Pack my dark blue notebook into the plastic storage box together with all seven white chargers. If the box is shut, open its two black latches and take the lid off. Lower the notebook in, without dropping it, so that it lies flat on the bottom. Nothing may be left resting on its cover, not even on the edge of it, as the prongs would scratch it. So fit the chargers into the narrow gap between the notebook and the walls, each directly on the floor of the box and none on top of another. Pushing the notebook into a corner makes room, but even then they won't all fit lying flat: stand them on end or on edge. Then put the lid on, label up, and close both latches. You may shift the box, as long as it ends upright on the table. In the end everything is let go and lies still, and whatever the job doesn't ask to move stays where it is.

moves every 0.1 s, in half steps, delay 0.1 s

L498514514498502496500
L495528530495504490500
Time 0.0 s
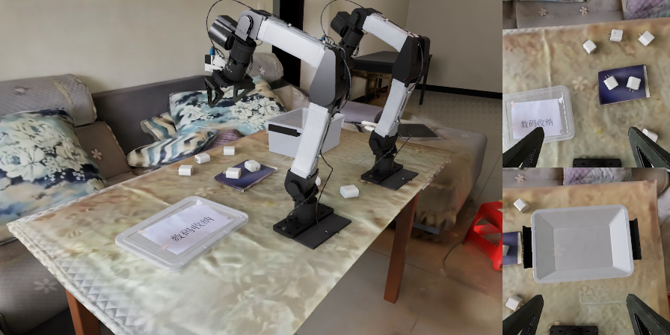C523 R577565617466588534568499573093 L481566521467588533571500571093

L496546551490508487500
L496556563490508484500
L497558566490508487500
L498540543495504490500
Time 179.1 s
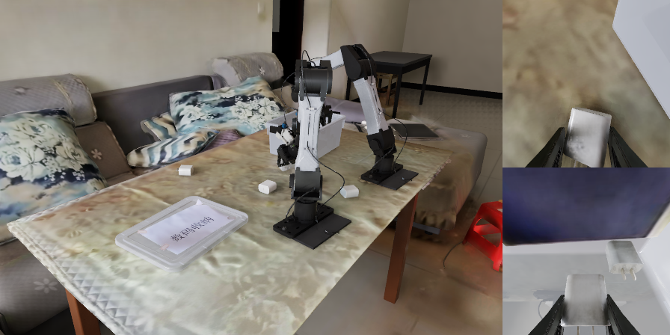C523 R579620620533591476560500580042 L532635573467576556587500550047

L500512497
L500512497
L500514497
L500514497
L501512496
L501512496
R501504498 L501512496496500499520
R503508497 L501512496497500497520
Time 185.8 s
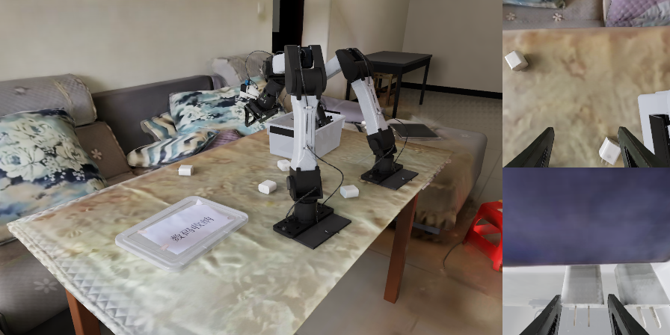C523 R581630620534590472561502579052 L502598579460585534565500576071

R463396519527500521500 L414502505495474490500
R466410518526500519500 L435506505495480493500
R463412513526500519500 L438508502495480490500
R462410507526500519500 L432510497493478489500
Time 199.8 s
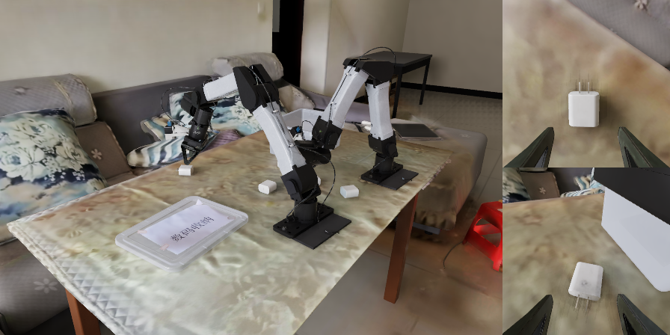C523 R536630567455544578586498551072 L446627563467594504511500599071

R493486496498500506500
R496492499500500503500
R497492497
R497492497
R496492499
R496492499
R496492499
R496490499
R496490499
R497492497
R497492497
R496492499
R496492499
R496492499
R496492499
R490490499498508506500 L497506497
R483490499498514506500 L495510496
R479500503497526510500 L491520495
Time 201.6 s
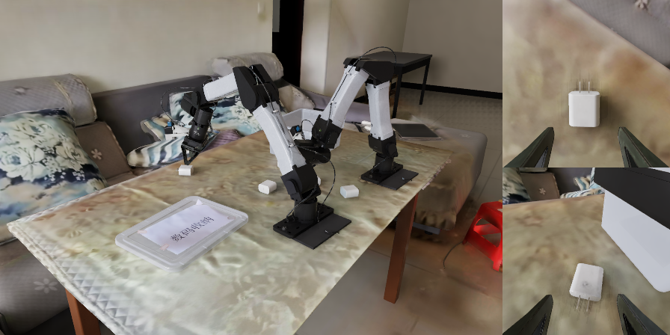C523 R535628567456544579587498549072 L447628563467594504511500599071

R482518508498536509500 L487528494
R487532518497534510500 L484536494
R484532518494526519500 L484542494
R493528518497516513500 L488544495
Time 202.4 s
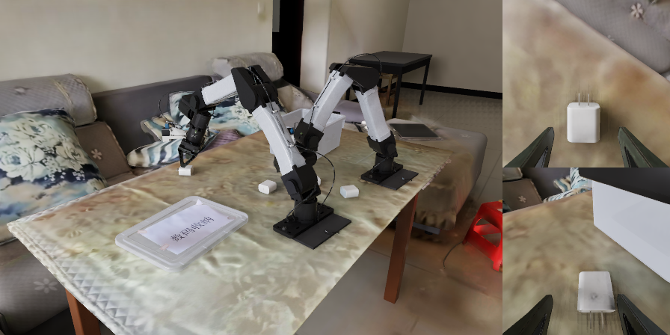C523 R531633570468544584594506532072 L443630563463593507511497599071

R515530516506500487500 L500554494494502492500
R514530517506500487500 L500550497495502493500
R514530517506500487500 L500546497495502493500
R515528516506500487500 L501546496494502492500
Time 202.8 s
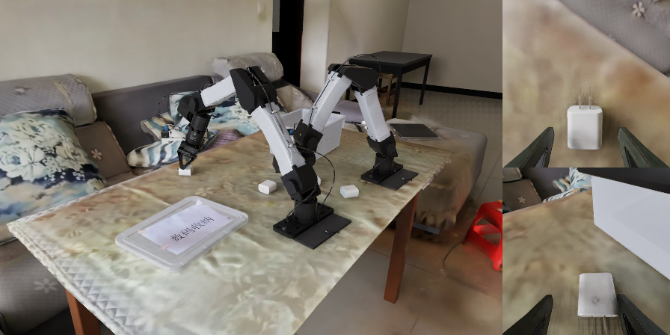C523 R530634572469544584595506532072 L442632563463593506511497599071

R517526511505498488500 L501546496494502492500
R515522510505498488500 L501546496494502492500
R516520509506500487500 L501542496494502492500
R515518507505500488500 L501542496494502492500
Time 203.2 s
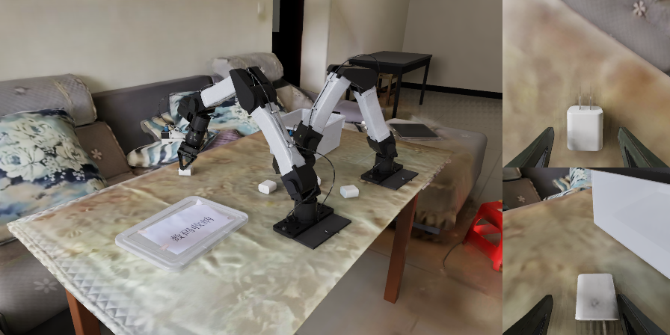C523 R531635572469544584594505532072 L442632563463593506511498599071

R513518509505500491500 L501542496495502493500
R512518508505500491500 L501540496495502493500
R515518507506500490500 L501540496495502493500
R515518507505500488500 L501540496494502492500
R515518507503500490500 L501540496494502492500
R512518508505500491500 L501540496495502493500
R515518507503500490500 L501540496495502493500
R515518507503500490500 L501540496494502492500
R515518507503500490500 L501540496495502493500
R515518507503500490500 L501540496495502493500
R515518507503500490500 L501540496494502492500
R515518507503500490500 L501540496494502492500
R515518507503500490500 L501540496495502493500
R510512506504500493500 L501540496495502493500
R505506504 L501540496495502493500
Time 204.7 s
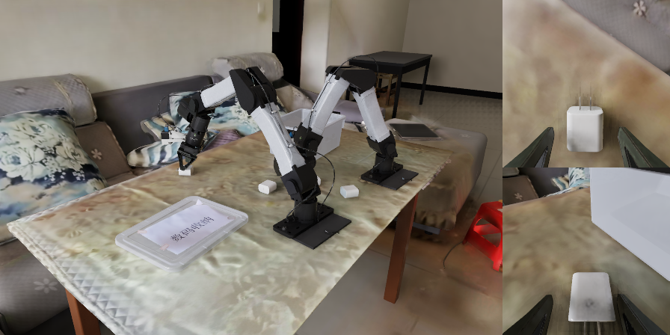C523 R532637573470544585595501532072 L442632563463593506511498599071

L501540496495502493500
R502502501 L501540496494502492500
R502502501 L501540496494502492500
R502502501 L501538496495502493500
L501538496495502493500
L501538496495502493500
L501538496495502493500
L501538496495502493500
L501540496494502492500
L501538496495502493500
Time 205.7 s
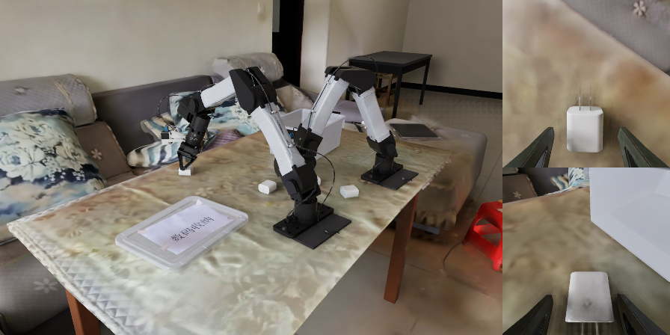C523 R532637573471543585595500532072 L442633563464593506511498599071

L503534497495502493500
L501524498497502495500
L501524498497502495500
L503538497495504493500
L503548497495504490500
L502554494493504489500
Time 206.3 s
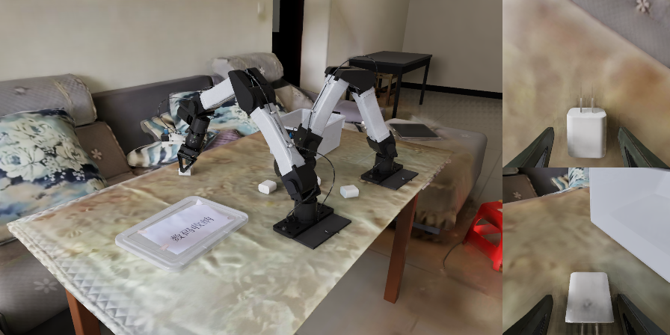C523 R532637573471543585595500532072 L442635562465594505511499599071

L503548497495504490500
L501536498497502492500
L502526501498502496500
L499506504501502498500
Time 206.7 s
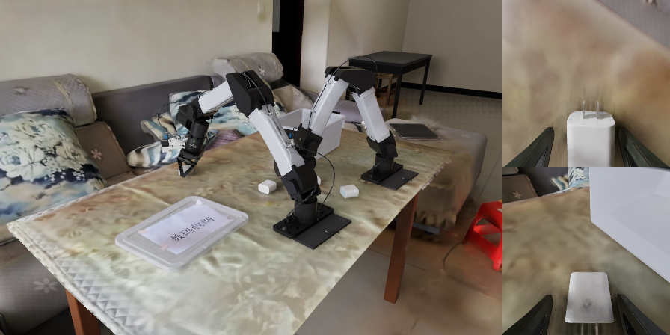C523 R532637573471543585595500532072 L443639561467594503512501599071

L500490506502500501500
L500490506
L499492504
L500492506
L500492506
L499492504
L499492504
L500492506
L500492506
L499492504
L499492504
L499492504
L500492506
L500492506
R501500498500500500491 L500492506502500501491
R500500500500500500491 L499492504502500501491
R500500500500500500482 L499492504502500501482
R500500500500500500482 L499492504502500501482
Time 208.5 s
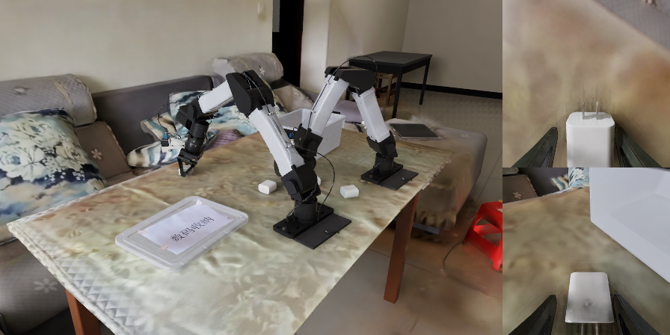C523 R532637573471543585595500532057 L443639562467594503512501599056

R500500500500500500482 L500492506502500501482
R500500500500500500482 L500492506502500501482
R500500500500500500482 L499492504502500501482
R501500498500500500482 L499492504502500501491
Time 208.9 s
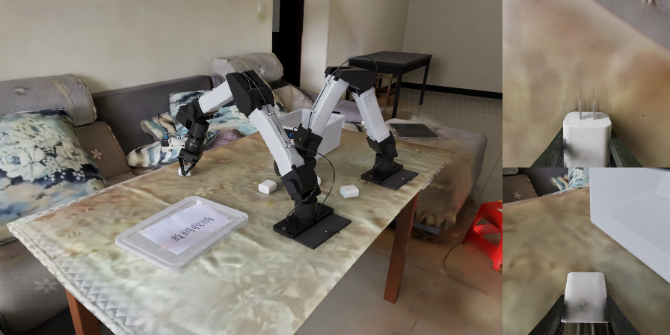C523 R532637573471543585595500532042 L443639562467594503512501599042

R500502500500500500491 L499492504502500501491
R498500499499500502491 L499492504502500501491
R500500500500500500491 L499492504
R501500498 L499492504
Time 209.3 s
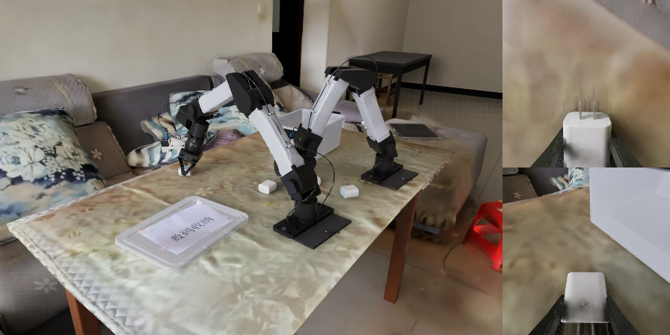C523 R532637573471543585595500532042 L443639562467594503512501599042

L497492503
L497492503
R497492497499500502490 L496482505
R494482498499500504490 L494470508505500504490
R491456495498500506490 L492442509506500505490
R487430494496500507490 L491414511508500506490
R481402492494500513490 L504404498509500508490
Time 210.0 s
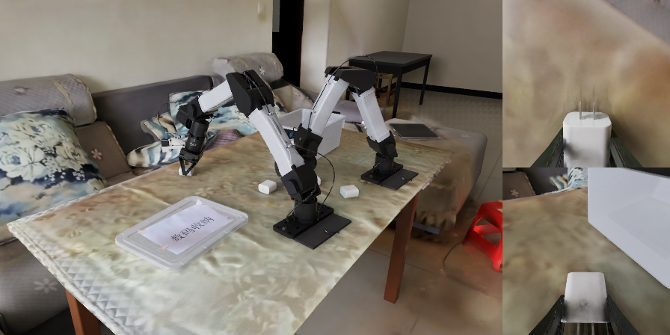C523 R535636574473543586594493532042 L444636560469595501512503599042

R471382488492500522490 L519406487509500508490
R471400488492500522490 L523432483506500505490
R477404491492500519490 L532464478501504498490
R482400493493500515490 L536490476497510495490
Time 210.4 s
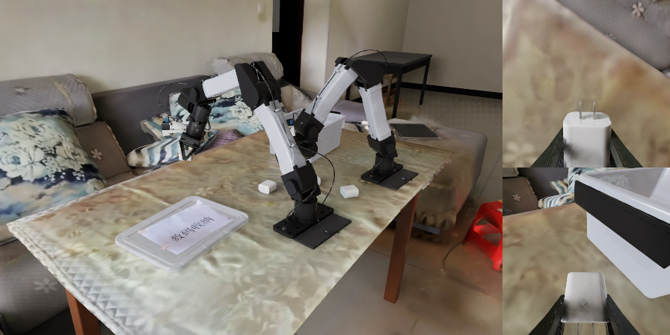C523 R534624574473543586594495532042 L445622559464593506512498599042

R482384493493500518490 L542496475495514493490
R478402492492500519490 L533492486497514495490
R483404499490502515490 L531490495498522496490
R489402507490502505490 L533496499497530495490
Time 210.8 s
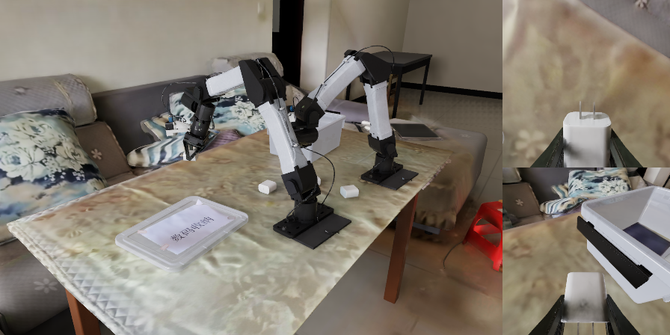C523 R533612574473543586595495532042 L449621556467594505516500599042

R488388511489502504490 L540502500495536493490
R486410504488500511490 L531502503497530495490
R490416515486502501490 L535500506498534496490
R501418530483504486490 L540500505498542496490
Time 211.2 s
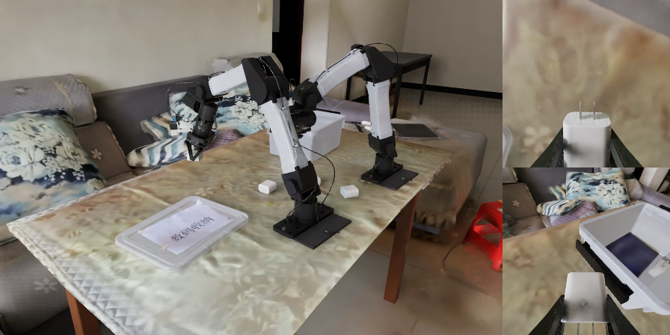C523 R533600576477545586595490531041 L454622554470595507529502596042

R498424527482504487490 L537500506498538496490
R498432530477502483490 L542500507498544496490
R504438535474500475490 L546502505500550494490
R511440543471500470490 L553504503498556493490
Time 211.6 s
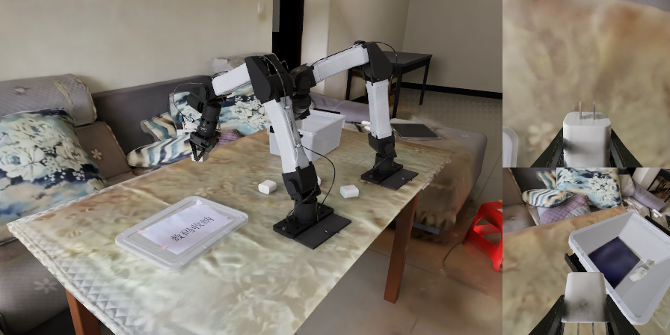C523 R535591584489554584594477527041 L459622554475596510546503589042

R512448544468498467490 L554502504500560494490
R516456543462494468490 L557502507501562496490
R517464541459492468490 L559504505501562496490
R526462541456488478490 L557504504504560495490
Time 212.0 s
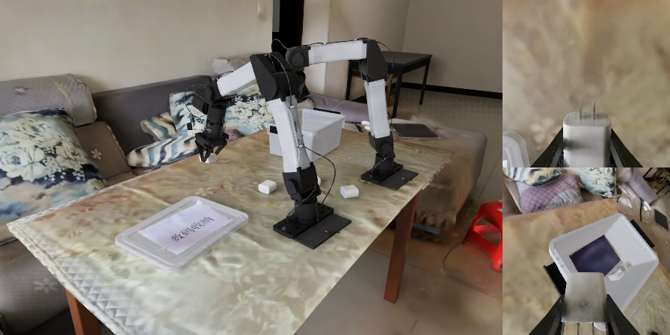C523 R539583595504567574588463528041 L467623552480597514568503573042

R530458539455484491490 L553504503504558495490
R526462525461482496490 L544504504504548495490
R537452521464476506490 L546504505505548497490
R545440525463474516490 L549506505505550497490
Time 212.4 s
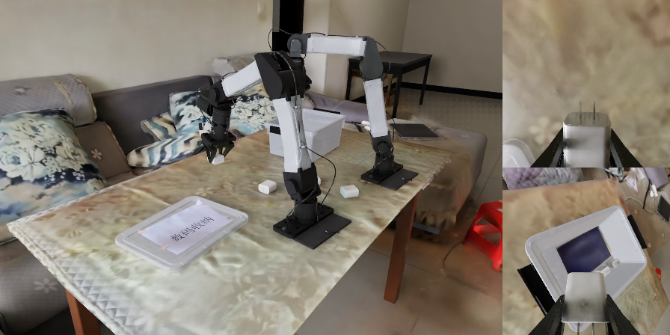C523 R545581603510579561583460538041 L473623551486597518583502556042

R541438517468474520490 L544504504505544497490
R544446516469468521490 L546504505507546498490
R546454513469462524490 L550504503507550498490
R537464503475464520490 L544504504507542498490
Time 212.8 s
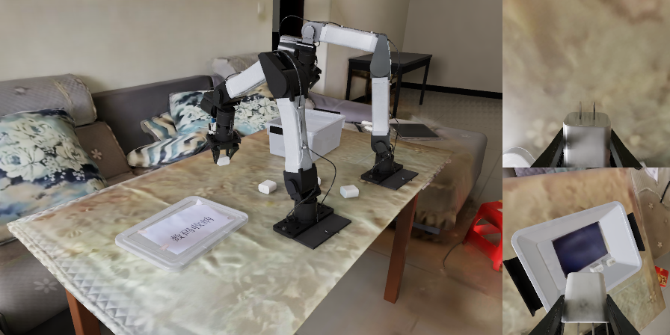C523 R554575611501588548582472550041 L478624550491597521593501538042

R545472496476458516490 L547506503507546498490
R544480495473452516490 L552508500510550498490
R544498495467454508490 L561508497510556498490
R532506490463454503490 L562508498511560499490
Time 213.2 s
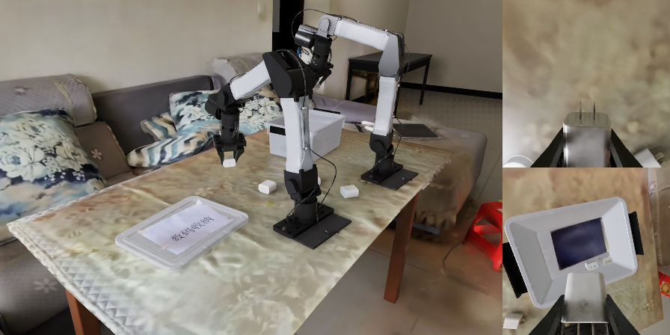C523 R565574616493593536576482563041 L485625548496597524598500518042

R514536478460460495490 L561506499513560498490
R498556477458468491490 L562508498513560498490
R488550480465478494490 L550506500513548498490
R491560479468486491490 L544512504511542499490
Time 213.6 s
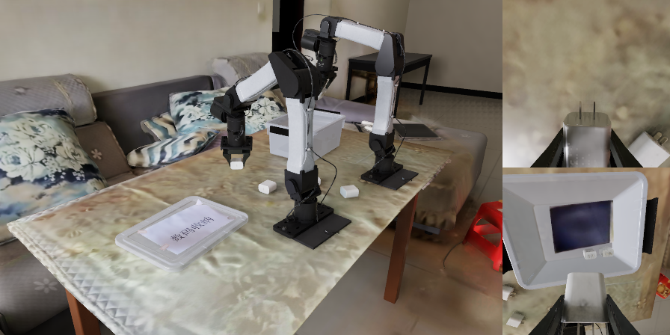C523 R569582615500599516564488576041 L492625546502596528600500493042

R490564481469492490490 L539518504511536499490
R492560482472494489490 L537520503508532497490
R492568482471496488490 L531534503507524495490
R492570482470498485490 L523548507505516494490
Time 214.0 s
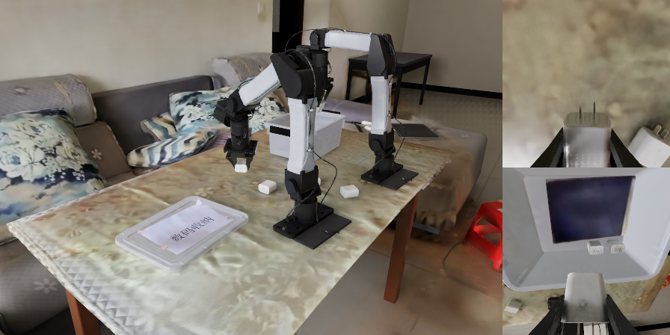C523 R570593614511599503561491579041 L495628546504595530598502480042

R492558482475500489490 L523548504504512493490
R494560479474500488490 L524552500501510490490
R497554476475502489490 L524554500499508489490
R494540479480502496490 L524546500499508489490
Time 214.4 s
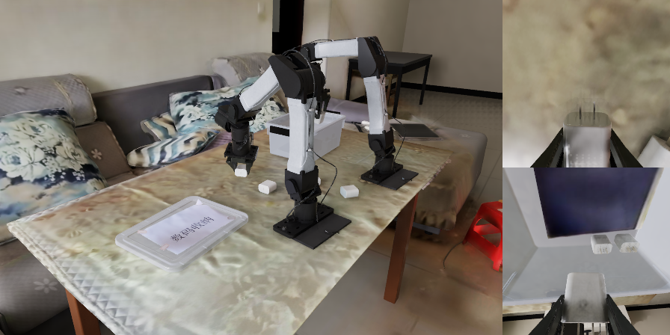C523 R571604613524597491560493580041 L495633546503595532597504477042

R493538481481502497490 L523538501499506489490
R492534482483502499490 L520532501501506490490
R492534482483502496490 L520530501499506489490
R492532482484502497490 L523528498499506489490
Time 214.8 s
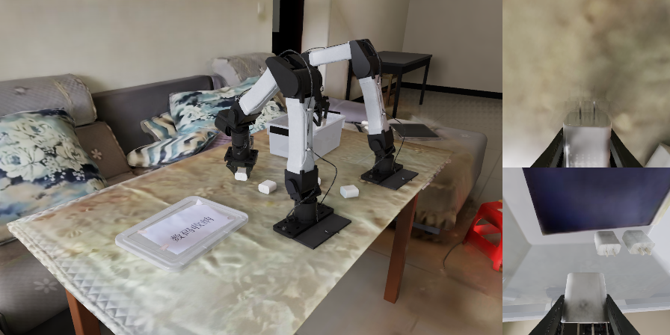C523 R572611611531594483559495580041 L495635546504595532597504477042

R487526484487504502490 L521524500499506489490
R488520487489504504490 L521522500501506490490
R485514487490504505490 L520522501501506490490
R485514487492504506490 L520522501501506490490
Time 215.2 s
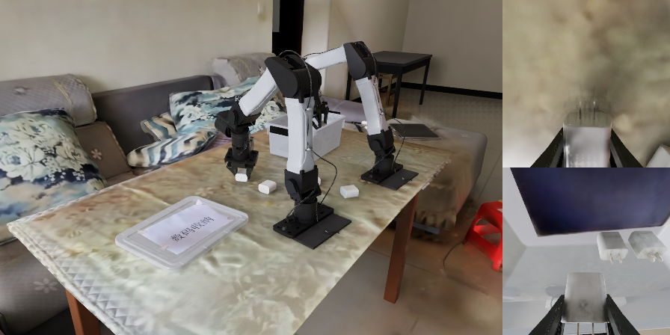C523 R573614610535592480559495581041 L495636546504595532597504477042

R485514487492504506490 L520520501501506490490
R486516488492504506490 L520520501501506490490
R486518488492504506490 L520520501499506492490
R486512488492504506490 L520522501499506492490
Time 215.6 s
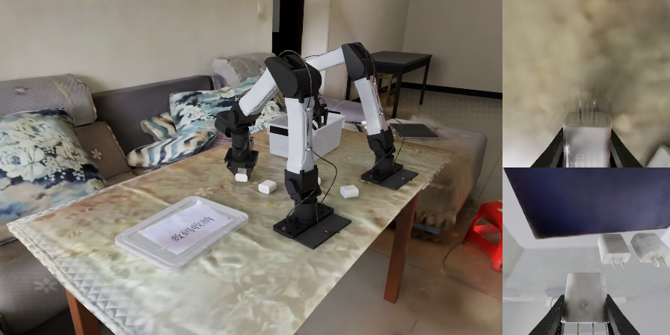C523 R573617610536591479559496581041 L495636546504595532597504477042

R485506487494504508490 L520520501501506490490
R483502489494504508490 L518520500499506492490
R483500489495504509490 L520522498498506490490
R485500490495504509490 L518520500498506490490
R485500490495504509490 L518520500499506492490
R485500490495504509490 L518520500499506492490
R483500489495504509490 L518520500499506492490
R483500489495504509490 L518520500499506492490
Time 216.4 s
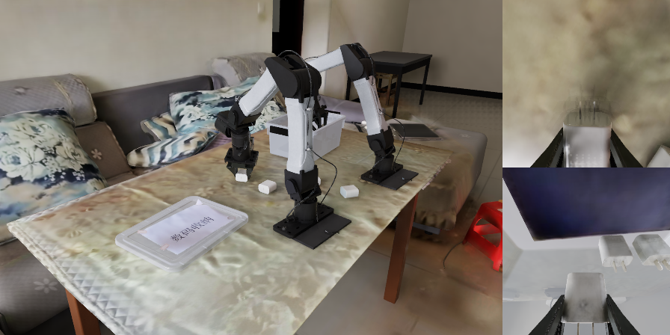C523 R573618610536591478559496580042 L495636546504595532597504477042

R487500491496502507490 L518520500499506492490
R488500492496502507490 L518520500501506490490
R490500494498502506490 L518520500499506492490
R490500494498502506490 L518518500499504492490
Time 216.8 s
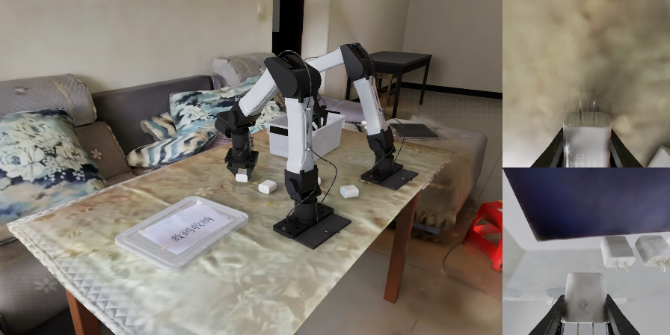C523 R573618610535591477560497580042 L496637546505595532597503476042

R491500492498502506490 L516514500499504492490
R491500492496502505490 L516514500499504492490
R491498492496502505490 L514514502501504493490
R490498494498504506490 L514512502501504493490
R491498495498504506490 L514512502501504493490
R490498494496502505490 L513512500500504494490
R491498492496502505490 L513514500500504494490
R490498494498502506490 L513512500500504494490
R490498494498504506490 L513512500500504494490
R490498494498502506490 L513512500500504494490
R491498492498502506490 L513512500500504494490
R491498492496502505490 L513512500500504494490
R492498494498504506490 L513512500500502494490
R491498495498504506490 L510508501
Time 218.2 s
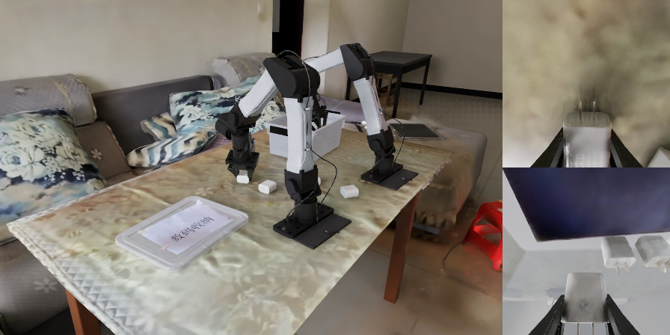C523 R572618610535591477560497580042 L497638546507595531597501475042

R491498492496502505490 L504504501
R490498494498502506490
R490498494498502506490
R491504492496502505490
R491510492495502503490
R491512492495504503490
R491510492495504503490
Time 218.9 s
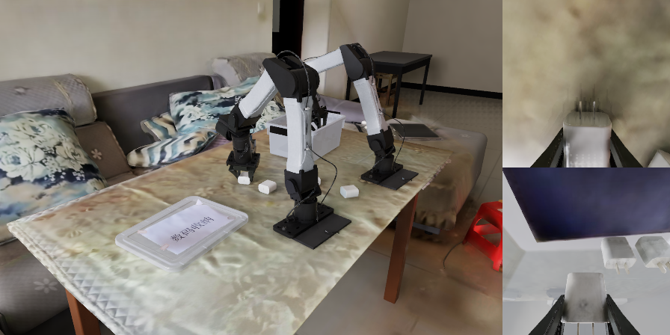C523 R572619610535591477560497580042 L498638546508595531597500475042

R491506492496502505490
R491502492496502505490
R491502492496502505490
R492502494496502505490
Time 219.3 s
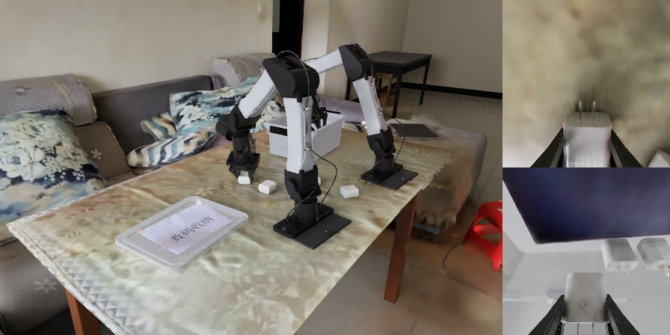C523 R572619610535591477560497580042 L498638546508595532597500475042

R492502494496504505490
R491502492496502505490
R491502492496502505490
R491502492496502505490
R491502492496502505490
R491502492496502505490
R491502492496502505490
R492502494
R495500496
hold
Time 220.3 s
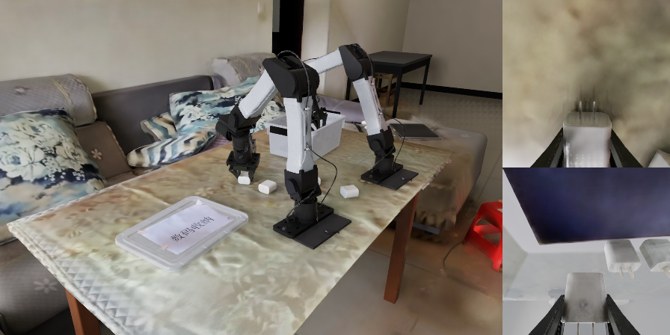C523 R572619609534591475560499580042 L498638546508595532597500475042

hold
hold
R501504498 L500500500500500500525
R501508498 L500500500500500500525
